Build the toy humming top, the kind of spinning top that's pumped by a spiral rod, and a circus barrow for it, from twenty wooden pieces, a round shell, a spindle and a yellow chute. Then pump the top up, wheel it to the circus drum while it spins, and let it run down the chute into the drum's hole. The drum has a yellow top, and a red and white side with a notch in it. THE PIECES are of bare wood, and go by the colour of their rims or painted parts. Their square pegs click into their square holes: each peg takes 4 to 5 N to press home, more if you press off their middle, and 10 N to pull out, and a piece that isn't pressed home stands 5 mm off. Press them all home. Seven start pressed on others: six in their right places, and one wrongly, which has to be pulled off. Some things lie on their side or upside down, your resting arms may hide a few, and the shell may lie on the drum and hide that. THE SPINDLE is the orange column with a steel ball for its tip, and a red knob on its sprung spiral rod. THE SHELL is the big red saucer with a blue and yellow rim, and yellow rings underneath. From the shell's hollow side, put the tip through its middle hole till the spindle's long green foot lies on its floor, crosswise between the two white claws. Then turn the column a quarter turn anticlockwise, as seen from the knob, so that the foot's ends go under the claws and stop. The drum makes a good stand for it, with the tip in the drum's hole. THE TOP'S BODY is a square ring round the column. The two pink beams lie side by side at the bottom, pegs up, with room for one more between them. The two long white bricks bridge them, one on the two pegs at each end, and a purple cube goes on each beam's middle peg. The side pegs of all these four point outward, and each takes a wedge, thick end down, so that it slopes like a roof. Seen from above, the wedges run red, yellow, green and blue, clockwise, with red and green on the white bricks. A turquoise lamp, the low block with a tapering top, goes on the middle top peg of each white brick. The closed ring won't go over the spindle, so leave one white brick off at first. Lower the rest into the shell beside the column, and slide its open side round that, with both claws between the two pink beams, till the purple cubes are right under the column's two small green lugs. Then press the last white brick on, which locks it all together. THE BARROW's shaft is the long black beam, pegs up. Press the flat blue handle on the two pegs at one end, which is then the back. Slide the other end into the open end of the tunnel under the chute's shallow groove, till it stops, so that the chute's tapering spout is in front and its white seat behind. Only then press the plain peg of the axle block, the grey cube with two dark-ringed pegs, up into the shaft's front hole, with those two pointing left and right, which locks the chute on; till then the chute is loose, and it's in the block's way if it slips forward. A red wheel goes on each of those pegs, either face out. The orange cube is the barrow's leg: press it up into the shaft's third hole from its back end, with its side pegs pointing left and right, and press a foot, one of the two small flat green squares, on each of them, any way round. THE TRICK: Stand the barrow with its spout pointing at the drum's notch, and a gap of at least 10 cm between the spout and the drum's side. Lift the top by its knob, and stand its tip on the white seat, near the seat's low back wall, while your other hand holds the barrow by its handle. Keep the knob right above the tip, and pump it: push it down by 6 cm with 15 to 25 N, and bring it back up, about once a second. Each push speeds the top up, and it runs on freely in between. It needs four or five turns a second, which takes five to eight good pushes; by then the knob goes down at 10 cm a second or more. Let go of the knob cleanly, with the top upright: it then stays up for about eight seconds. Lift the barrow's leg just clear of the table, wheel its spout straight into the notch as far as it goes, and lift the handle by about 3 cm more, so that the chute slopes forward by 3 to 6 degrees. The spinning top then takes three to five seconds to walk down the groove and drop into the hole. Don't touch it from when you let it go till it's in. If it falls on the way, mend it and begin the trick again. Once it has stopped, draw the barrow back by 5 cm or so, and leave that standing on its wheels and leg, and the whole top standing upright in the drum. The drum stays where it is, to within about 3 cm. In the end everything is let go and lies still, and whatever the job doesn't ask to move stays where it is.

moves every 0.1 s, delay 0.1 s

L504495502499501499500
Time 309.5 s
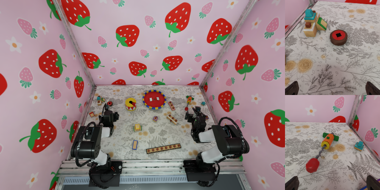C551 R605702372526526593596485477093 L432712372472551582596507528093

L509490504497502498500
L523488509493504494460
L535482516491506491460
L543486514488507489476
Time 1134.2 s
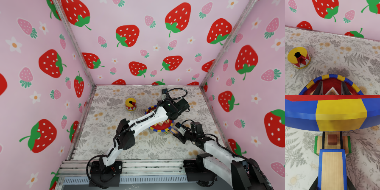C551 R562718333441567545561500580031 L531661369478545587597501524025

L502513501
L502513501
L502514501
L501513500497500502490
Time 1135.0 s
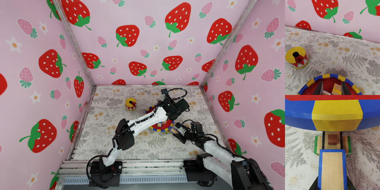C551 R562718333441567545561500580031 L531661369479545587597498524025

L500512500497500503490
L500512500497500504490
L500512499497500504490
L501511500497500504490
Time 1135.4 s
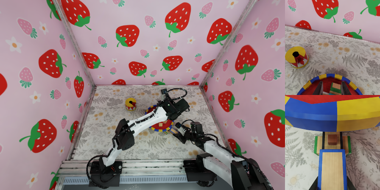C551 R562718333441567545561500580031 L531661369479545587597498525025

L501511500497500503490
L502509500498501502490
L503505501
L502501500
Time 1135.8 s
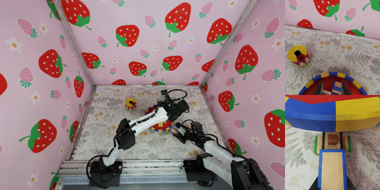C551 R562718333441567545561500580031 L530663369477546586597502525025

L502501500
L502501500
L502501500
hold
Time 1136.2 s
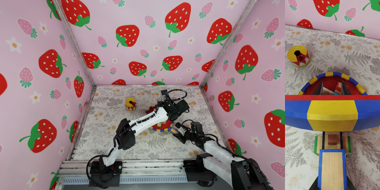C551 R562718333441567545561500580031 L531663369477546586597501525025

hold
hold
hold
hold
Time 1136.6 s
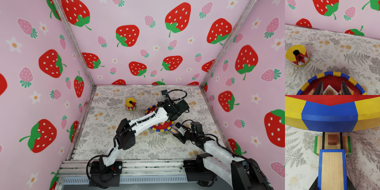C551 R562718333441567545561500580031 L531664369478546586597501524025

L499498500
L499498500
L492505496496494502490
L484512491493489504490
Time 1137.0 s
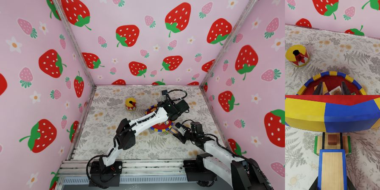C551 R562718333441567545561500580031 L531664369478547585597502524025

L490524498500489506490
L496537505507492508490
L500542506514494510490
L505547505517496510490
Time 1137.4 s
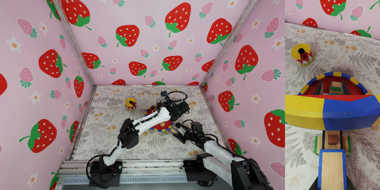C551 R562718333441567545561500580031 L528667370467539586594504534025

L507535502506499504490
L508522499495503498490
L505497492484509494490
L500468486482513493490
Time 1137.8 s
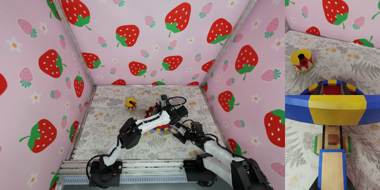C551 R562718333441567545561500580031 L529673371467534588594503534025

L498477487483506495490
L499492491485497498490
L500519498496494503490
L498550501504493509490
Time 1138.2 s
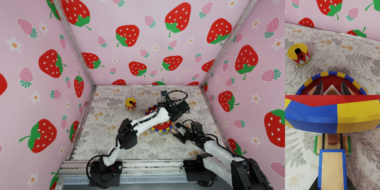C551 R562718333441567545561500580031 L532665369474546585595498530025

L493565501510495513490
L497573501511497513490
L504545498500501507490
L509518494488504502490
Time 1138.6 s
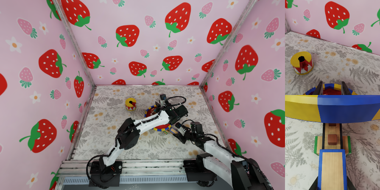C551 R562718333441567545561500580031 L527669371463523590592496539025

L508495490478511499490
L502468487477515496490
L499482488480507498490
L499500492483498500490
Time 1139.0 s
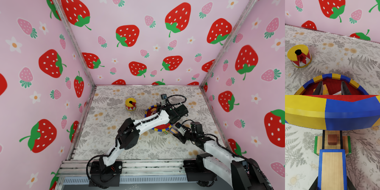C551 R562718333441567545561500580031 L530668369474543586596501529025

L500525498495494505490
L498553502503494511490
L493564501509495514490
L497573501511497513490
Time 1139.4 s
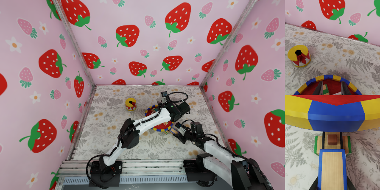C551 R562718333441567545561500580031 L529667370467534588594499535025

L503545498500500507490
L508517494489504502490
L508493490478511499490
L502467487478515496490
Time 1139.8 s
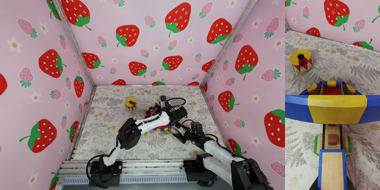C551 R562718333441567545561500580031 L529672370467533588594500535025

L499480489480507498490
L498499492483498500490
L500524498494494504490
L497552502503493510490
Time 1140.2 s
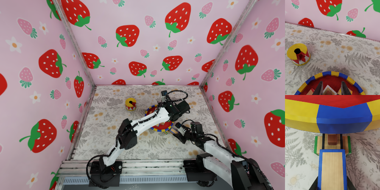C551 R562718333441567545561500580031 L532665369474546585595498530025

L492563502510495513490
L497571502512497513490
L502543499501500507490
L509515495489504502490
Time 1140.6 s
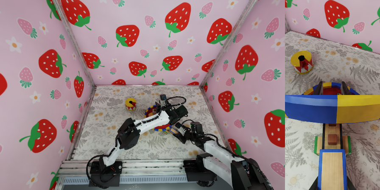C551 R562718333441567545561500580031 L527670371463524590592497538025

L508491490479511498490
L501464487478515495490
L498479489481507498490
L498498492484497500490
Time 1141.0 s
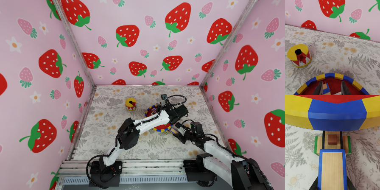C551 R562718333441567545561500580031 L530668368474543586596501528025

L500525499495494505490
L497553502503493510490
L492564502510495514490
L497571501511497513490
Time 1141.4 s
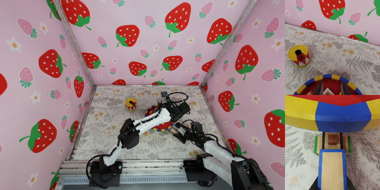C551 R562718333441567545561500580031 L530667370469537587594498534025

L503543499500500507490
L508515495489504502490
L507491490479511499490
L501463487478515496490
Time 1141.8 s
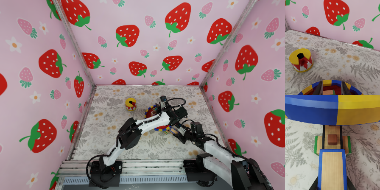C551 R562718333441567545561500580031 L529673370467533588594501535025

L498478489481507497490
L498497492484497500490
L499524499495494504490
L497553502503493510490
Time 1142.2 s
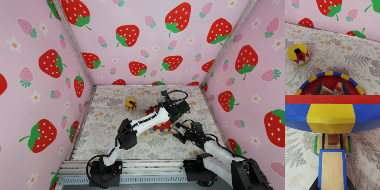C551 R562718333441567545561500580031 L532665369474545585595498530025

L492564502509495514490
L498572502511497513490
L503543499501500507490
L508515495489504502490
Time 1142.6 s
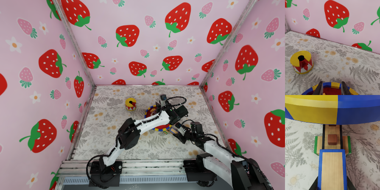C551 R562718333441567545561500580031 L527670371464524590592497538025

L511491493479511499490
L509463494479515495490
L504465495485512496490
L500472494490508498490
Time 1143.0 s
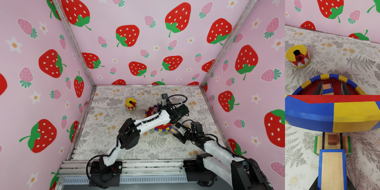C551 R562718333441567545561500580031 L532669370473540587596501529025

L495484497495504500490
L495492499497501501490
L494494500
L494493500
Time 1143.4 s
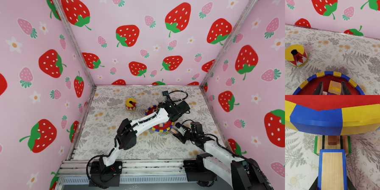C551 R562718333441567545561500580031 L532666369478546586597501524025

L495492501
L497491501
L498493500
L499494499
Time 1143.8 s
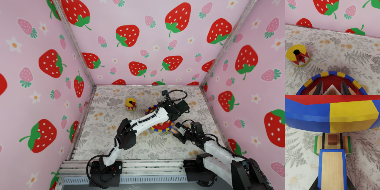C551 R562718333441567545561500580031 L531665369477547586597503525025

L500496499
L500497500
hold
hold
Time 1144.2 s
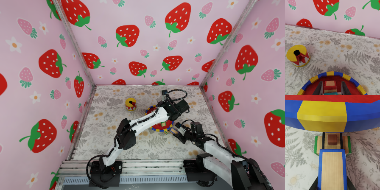C551 R562718333441567545561500580031 L531664369477546586597502525025

hold
hold
hold
L493506496497495501490
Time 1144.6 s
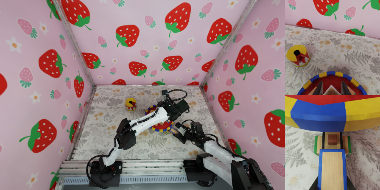C551 R562718333441567545561500580031 L531664369477546586597502525025

L485514491493490503490
L492527498501490506490
L501549507508492512490
L505554509517494514490
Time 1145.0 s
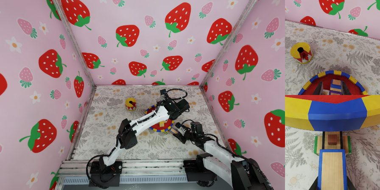C551 R562718333441567545561500580031 L529663368473547584595501531025

L510557507521496514490
L511544503507500506490
L512531500492504499490
L509505493481510496490
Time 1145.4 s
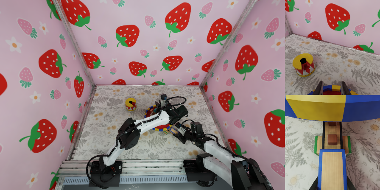C551 R562718333441567545561500580031 L527668371464527589593500537025

L503477487479514495490
L502491487479507498490
L501511491481498501490
L502540498494495508490
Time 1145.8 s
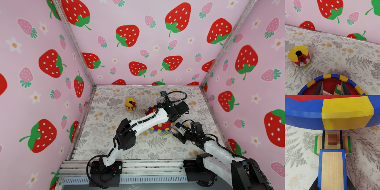C551 R562718333441567545561500580031 L530662368475543587596497529025

L501568503504494515490
L497574502512495517490
L503583502514498516490
L508577501506500512490
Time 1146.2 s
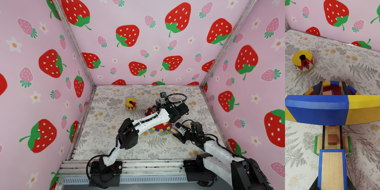C551 R562718333441567545561500580031 L527665370465529589593498537025

L513573498497503510490
L516545495483506504490
L514515493477508500490
L508487490474512497490
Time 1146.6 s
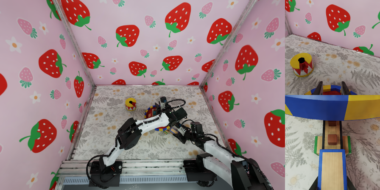C551 R562718333441567545561500580031 L528672371465526590593499537025

L500466487476515495490
L498496487477507501490
L500523492479498505490
L503551500492494510490
